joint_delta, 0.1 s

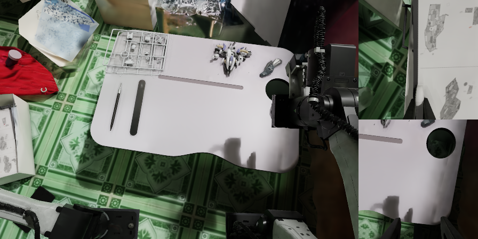R joints -2 71 65 -64 -1 -2, 266 -227 168, 33 0 -94, 0 -100 0, 47. L joints 73 160 118 -21 13 53, 210 782 -129, 34 35 -87, 34 -91 -24, 9. Camera 57 -1 716, 32 2 -95, 3 -100 -1

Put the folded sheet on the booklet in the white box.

R500500500500500500501 L498508497515487499515
